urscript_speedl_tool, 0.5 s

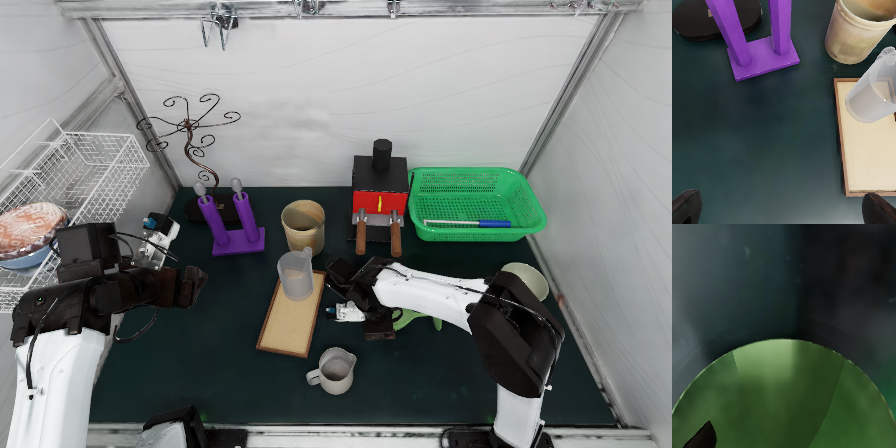R 104 748 346, 25 94 24, -1 -24 97, 79. L -303 533 331, 14 74 66, 98 0 -21, 94. Camera 792, -1 76 65, 100 1 0

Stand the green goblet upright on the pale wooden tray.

speedl(in_tool([0.042, 0.062, -0.120, -0.39, 0.26, 0.31]), a=5) # right
rq_move(152) # right
speedl(in_tool([0.000, 0.000, 0.000, 0.00, 0.00, 0.00]), a=5) # left
rq_move(0) # left
